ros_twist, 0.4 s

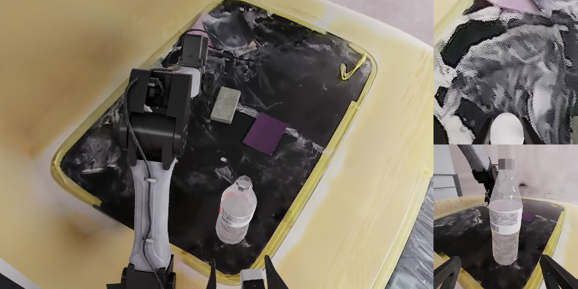R 164 299 119, 27 96 9, 96 -26 -5, 91. L 244 804 55, 22 64 -74, 91 -41 -9, 30. Camera 5 -6 886, 22 58 -78, 94 -35 0

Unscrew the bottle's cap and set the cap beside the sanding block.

right_twist: {linear: {x: 0.000, y: 0.000, z: 0.000}, angular: {x: 0.00, y: 0.00, z: 0.00}}
right_gripper: {position: 0.092}
left_twist: {linear: {x: -0.001, y: -0.001, z: 0.000}, angular: {x: 0.00, y: 0.01, z: 0.00}}
left_gripper: {position: 0.012}
